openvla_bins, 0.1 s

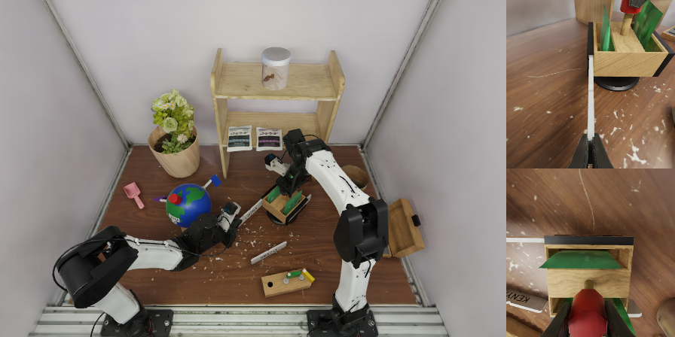R 116 72 887, -18 49 85, 69 -56 47, 30. L -52 187 886, 63 -22 75, 72 53 -45, 6. Camera 883, 0 -64 -77

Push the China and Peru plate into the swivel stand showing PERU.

128 128 128 128 128 128 37 131 126 130 128 128 128 0
